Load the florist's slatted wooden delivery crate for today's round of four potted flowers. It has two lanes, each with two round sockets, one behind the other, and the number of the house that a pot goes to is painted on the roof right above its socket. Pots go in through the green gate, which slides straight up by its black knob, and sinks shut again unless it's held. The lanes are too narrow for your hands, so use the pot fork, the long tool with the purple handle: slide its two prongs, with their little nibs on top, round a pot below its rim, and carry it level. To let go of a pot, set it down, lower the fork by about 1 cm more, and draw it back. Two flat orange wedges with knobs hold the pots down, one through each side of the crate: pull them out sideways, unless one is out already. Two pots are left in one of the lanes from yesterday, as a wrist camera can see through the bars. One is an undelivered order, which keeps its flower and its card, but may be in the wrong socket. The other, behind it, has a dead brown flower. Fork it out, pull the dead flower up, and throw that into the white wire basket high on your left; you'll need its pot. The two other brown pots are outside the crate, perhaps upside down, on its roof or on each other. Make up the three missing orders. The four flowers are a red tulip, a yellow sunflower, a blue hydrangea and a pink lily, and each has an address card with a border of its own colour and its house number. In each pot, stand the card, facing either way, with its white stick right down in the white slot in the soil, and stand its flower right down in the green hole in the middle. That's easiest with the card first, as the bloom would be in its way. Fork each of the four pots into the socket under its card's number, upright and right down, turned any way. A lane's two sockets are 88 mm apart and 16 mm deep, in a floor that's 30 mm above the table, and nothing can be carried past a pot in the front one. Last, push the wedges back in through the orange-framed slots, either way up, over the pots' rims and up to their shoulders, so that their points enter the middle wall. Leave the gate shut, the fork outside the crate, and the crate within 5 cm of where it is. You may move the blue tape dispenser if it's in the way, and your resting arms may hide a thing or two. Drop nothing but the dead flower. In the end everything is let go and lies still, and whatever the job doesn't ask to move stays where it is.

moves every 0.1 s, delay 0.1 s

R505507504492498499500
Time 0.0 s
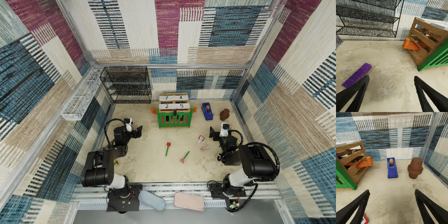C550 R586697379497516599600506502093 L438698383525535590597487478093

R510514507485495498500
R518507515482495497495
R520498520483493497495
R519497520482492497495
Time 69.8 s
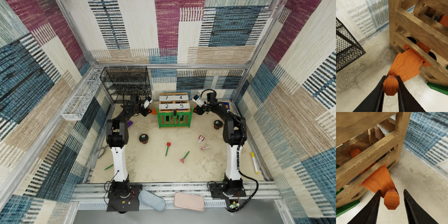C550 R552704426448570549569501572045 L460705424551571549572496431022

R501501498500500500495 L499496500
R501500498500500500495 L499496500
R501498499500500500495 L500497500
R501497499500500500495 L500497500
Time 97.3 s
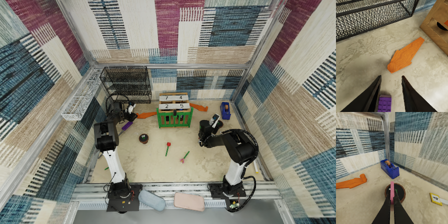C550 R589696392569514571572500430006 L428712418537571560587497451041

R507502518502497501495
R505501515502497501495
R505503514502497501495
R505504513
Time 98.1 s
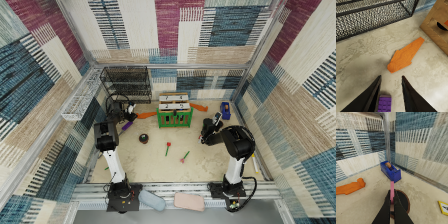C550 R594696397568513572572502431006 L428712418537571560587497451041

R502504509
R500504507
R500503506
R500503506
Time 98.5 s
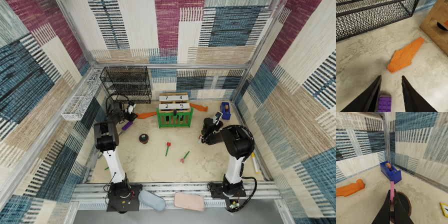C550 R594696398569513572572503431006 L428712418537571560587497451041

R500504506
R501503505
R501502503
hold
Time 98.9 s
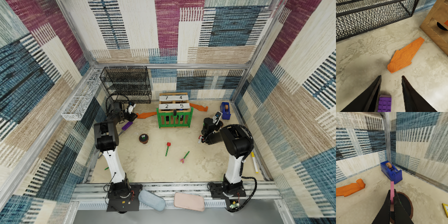C550 R594697399568513572572503431006 L428712418537571560587497451041

hold
hold
hold
hold
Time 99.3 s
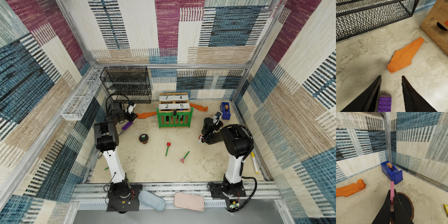C550 R594697400568513573573503432006 L428712418537571560587497451041

hold
R501500499
R503499499
R503499499
R502499499
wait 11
R500503499499500500495
R500508498498500499495
R500512498497500499495
R500516498496500499495
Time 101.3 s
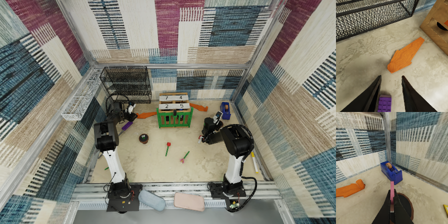C550 R595698399568513572573503431006 L428712418537571560587497451041

R500519499495500499495
R500521499494500498495
R500520499494500498495
R500519499495500499495
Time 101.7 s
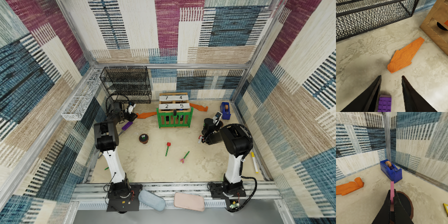C550 R595700399568515572573501431006 L428712418537571560587497451041

R500519499495500499495
R500519499495500499495
R500517499495500499495
R500514499496500499495
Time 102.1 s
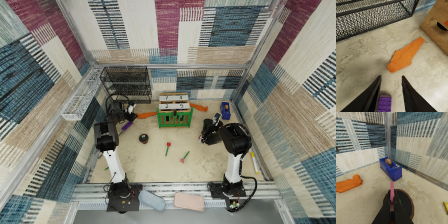C550 R595703399568516572573499431006 L428712418537571560587497451041

R500512499497500499495
R500511499497500499495
R500511499497500499495
R501510499497500499495
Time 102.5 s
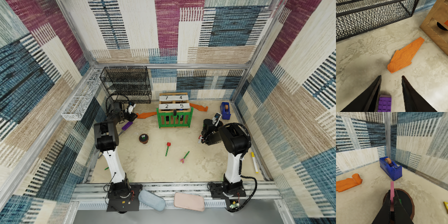C550 R595703399568516572573499432006 L428712418537571560587497451041

R500509499
R500505499
R501502499
hold
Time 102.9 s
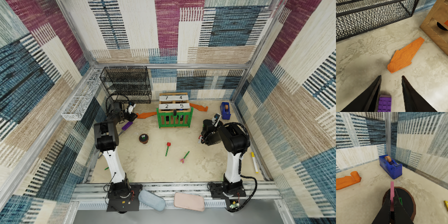C550 R595705399568517572573497432006 L428712418537571560587497451041

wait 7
R500501500499500500525
R500502499499500500525
R500501500499500500519
hold
hold
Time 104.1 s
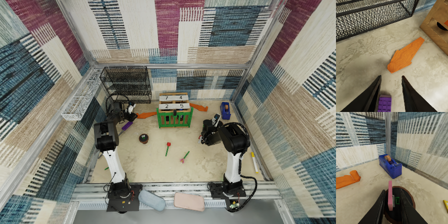C550 R595706399568518571573496432029 L428712418537571560587497451041

hold
R495497496
R491495491
R487493484500501500500
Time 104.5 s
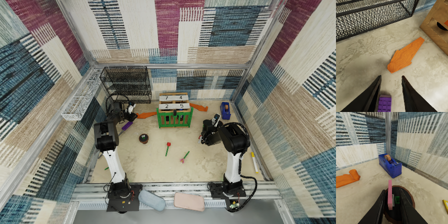C550 R595707398568519571573494432029 L428712418537571560587497451041

R486490479501503500500
R479481475502502500500
R475476472502501500500
R480478475
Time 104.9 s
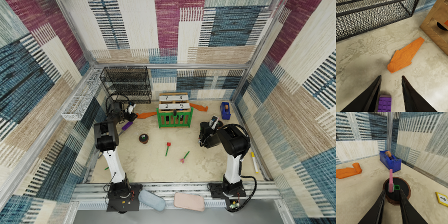C550 R588706392567520572574491434029 L428712418537571560587497451041

R481482474497497497500
R482488472491494493500
R481492470486491490500
R479492472485489488500
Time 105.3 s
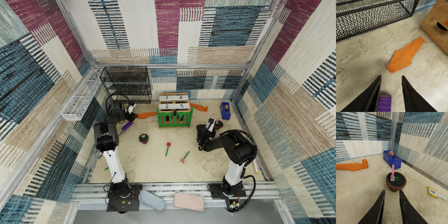C550 R580703384562523575578483440029 L428712418537571560587497451041

R481495474483488487500
R483498475482487486500
R483499477482486486500
R482500478481485486500
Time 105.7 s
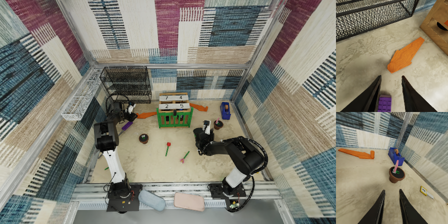C550 R574702377555528579582465455029 L428712418537571560587497451041

R482502479481485486500
R482502480481484486500
R483503481482484486500
R483502481482483486500
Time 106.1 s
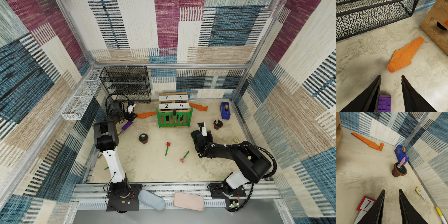C550 R568703371547537580582448477029 L428712418537571560587497451041

R483501482483483486500
R483500482483483487500
R483500483484483487500
R482498484484482487500
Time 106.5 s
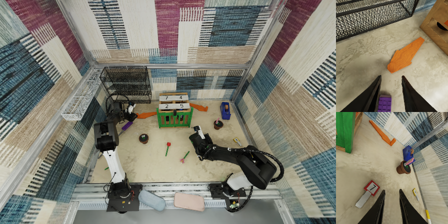C550 R564706365539546580576435501029 L428712418537571560587497451041

R482496485485482488500
R481494486486481488500
R482494485486481489505
R482495485486481488505
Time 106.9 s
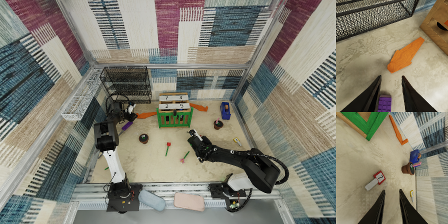C550 R559707361531555577564428525031 L428712418537571560587497451041

R482495485486481489500
R482495485486480489500
R483495485486480489500
R483494485487480489500
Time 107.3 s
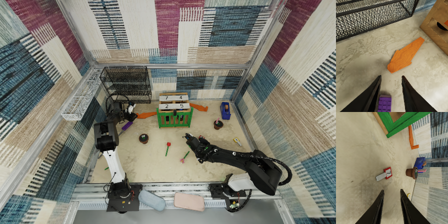C550 R555708356524564573549427548034 L428712418537571560587497451041

R483494484487479489500
R483494484487479489500
R484494484487479489500
R484494484487479490500
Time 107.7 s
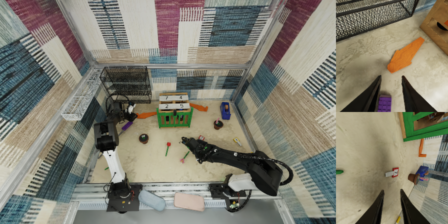C550 R551709351519572567529431566034 L428712418537571560587497451041

R485494484486478490500
R485495483486478490500
R485494483486478490500
R484495482486477489500
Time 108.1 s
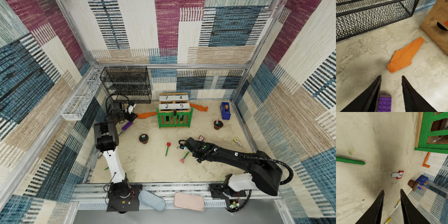C550 R547709347514579560508439579034 L428712418537571560587497451041

R485496482486477489500
R486498481485477489500
R487498481485477489500
R487497481485477489500
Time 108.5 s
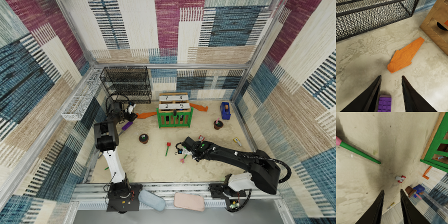C550 R543709343510586551486451586034 L428712418537571560587497451041

R487497480485477489500
R487496480485476489500
R487496480484476489500
R488495480484476490500
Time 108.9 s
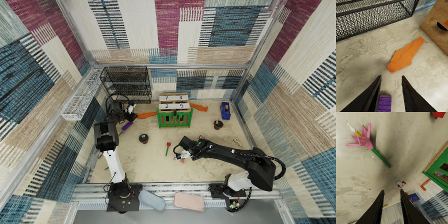C550 R539708339509591541463465586034 L428712418537571560587497451041

R487495480484476490500
R486495479484476490500
R484495480483476490500
R484494480483476490500
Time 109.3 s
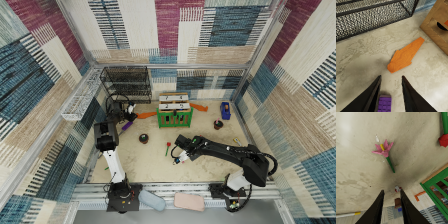C550 R533707336509595530443481580034 L428712418537571560587497451041

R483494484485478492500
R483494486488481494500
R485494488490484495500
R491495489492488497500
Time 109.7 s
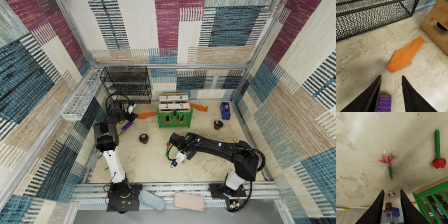C550 R526707335509597521429492570034 L428712418537571560587497451041

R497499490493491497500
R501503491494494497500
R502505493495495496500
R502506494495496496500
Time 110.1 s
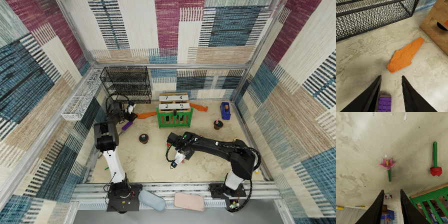C550 R525708334510598518425496566034 L428712418537571560587497451041

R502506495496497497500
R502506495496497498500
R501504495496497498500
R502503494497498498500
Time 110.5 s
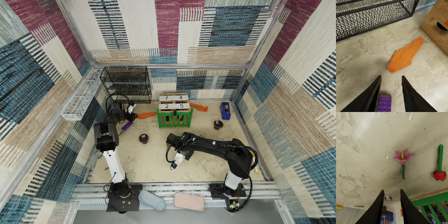C550 R525710334511598517423498564034 L428712418537571560587497451041

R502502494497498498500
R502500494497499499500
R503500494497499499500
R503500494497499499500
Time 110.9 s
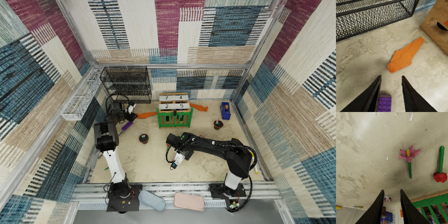C550 R525710333511598516423499564034 L428712418537571560587497451041

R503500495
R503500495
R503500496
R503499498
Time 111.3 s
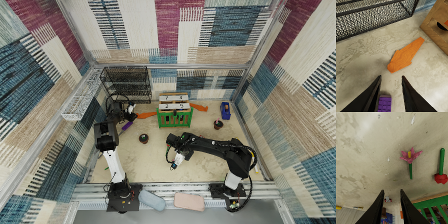C550 R525710333512598514423500563034 L428712418537571560587497451041

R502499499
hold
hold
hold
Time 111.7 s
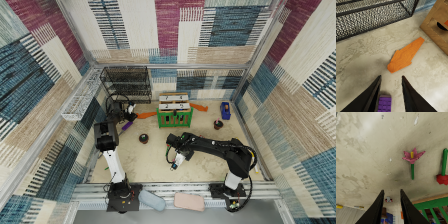C550 R526710332512598513422501563034 L428712418537571560587497451041

hold
R494497500500494500500
R488495499500489499500
R479492500500483500500
R470490501501479500500
R468490503501480501500
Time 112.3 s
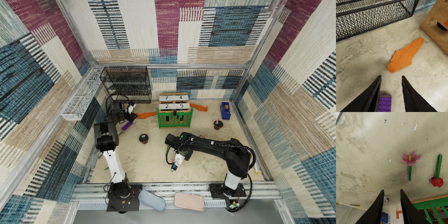C550 R521709332511598515415501553034 L428712418537571560587497451041

R472492504502483501500
R477494504502487501500
R481495503502489501500
R486496503501493501500
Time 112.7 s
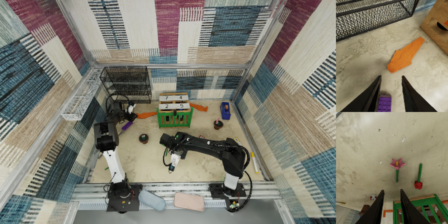C550 R514707333507598517408500540034 L428712418537571560587497451041

R491501504501495500500
R495505504501497500500
R496508504500497499500
R495510505
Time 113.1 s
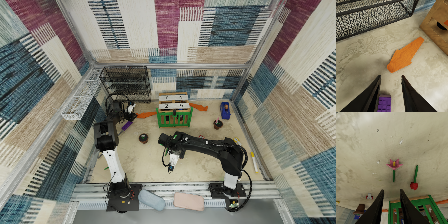C550 R513707333507598517407500536034 L428712418537571560587497451041

R496512505
R495511504
R496508503
R497507502
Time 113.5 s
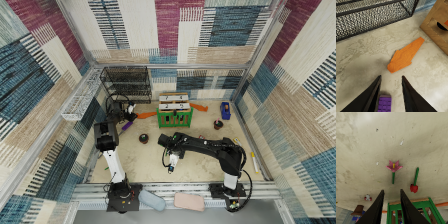C550 R512709333507598517406501534034 L428712418537571560587497451041

R497506502
R498506502
R498505502
R498505502
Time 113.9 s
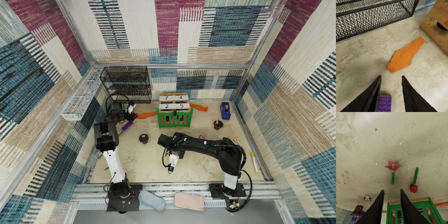C550 R512709334506598517406500534034 L428712418537571560587497451041

R499505501
R499503501
hold
hold
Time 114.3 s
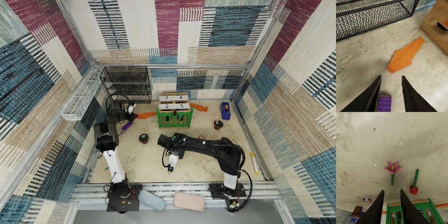C550 R512710334507598517406500534034 L428712418537571560587497451041

hold
hold
R498507503501500501500
R496515506502500502500
R498522507
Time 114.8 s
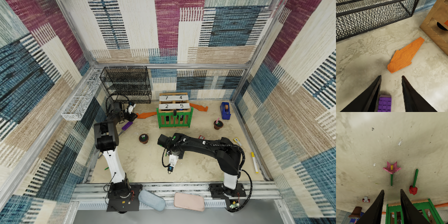C550 R511712334506598517406499534034 L428712418537571560587497451041

R499523507
R499519507501501501500
R498514506
R498509505
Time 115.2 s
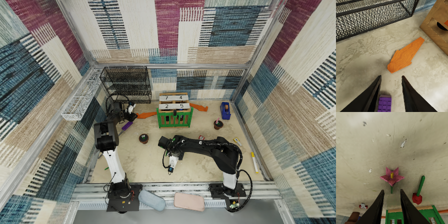C550 R511719335506598517406500534034 L428712418537571560587497451041

R500507504
R501507503500500500500
R503509503
R504510502500500498500
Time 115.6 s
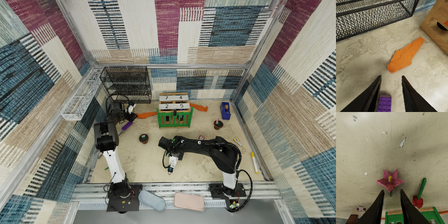C550 R511721336505598517406499534034 L428712418537571560587497451041

R504510502
R503507502
R502504502
R502502502
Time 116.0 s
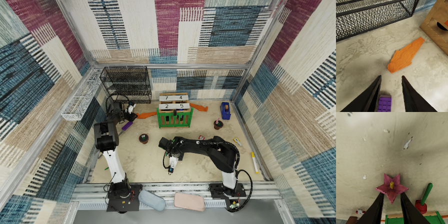C550 R512723336506598517406500534034 L428712418537571560587497451041

R502501502
R502501501
R502501501
R502501501
R502501501
hold
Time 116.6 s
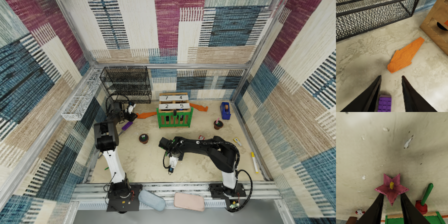C550 R512724336506598517406500534034 L428712418537571560587497451041

hold
hold
hold
R500500500499500500466
R500500500499500500466
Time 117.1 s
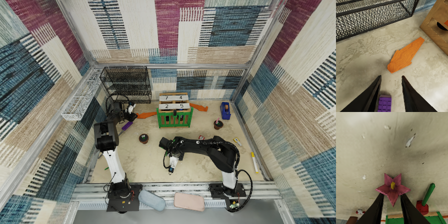C550 R512724336507598517406500534014 L428712418537571560587497451041

R500500500500500500487
R499500500500500500495
R499499500500501500495
R499500499500501500495
R500487501499502502495
R500475502499504505495
R511472506499510509495
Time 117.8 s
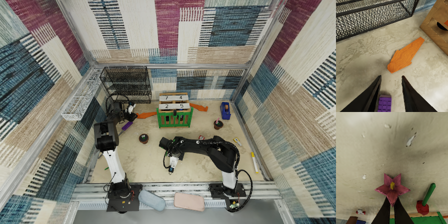C550 R513724336508598516406502535006 L428712418537571560587497451041

R519470510499515514495
R526472511499519518495
R528478510498520519495
R525483509498519520495
